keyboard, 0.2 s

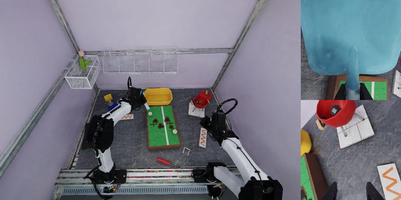R 358 739 423, 1 68 73, 76 47 -45, 37. L -59 728 601, 30 67 68, 82 -55 18, 19. Camera 877, -1 77 64, 100 1 0

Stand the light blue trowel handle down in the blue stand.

R> d23 f8 s3 k4 l2 x1 L> a8 w4 i3 j3 x19
